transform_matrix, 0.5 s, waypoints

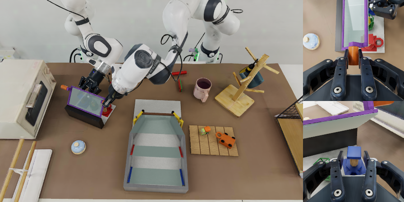R 453 -360 62, 65 -57 -51, -66 -75 0, 46. L 554 -205 150, -6 -52 -85, -91 38 -17, 20. Camera 1060 -9 886, -58 1 -82, 1 100 1
right matrix: 0.380 -0.657 0.652 0.453 -0.334 -0.754 -0.566 -0.360 0.863 -0.003 -0.506 0.062; gripper: 0.046
left matrix: -0.415 -0.908 -0.057 0.554 -0.764 0.382 -0.519 -0.205 0.493 -0.172 -0.853 0.150; gripper: 0.020

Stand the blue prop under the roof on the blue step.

right matrix: 0.375 -0.653 0.659 0.452 -0.332 -0.758 -0.562 -0.360 0.866 -0.008 -0.501 0.062; gripper: 0.050
left matrix: -0.419 -0.906 -0.054 0.554 -0.762 0.384 -0.522 -0.205 0.494 -0.178 -0.851 0.149; gripper: 0.000
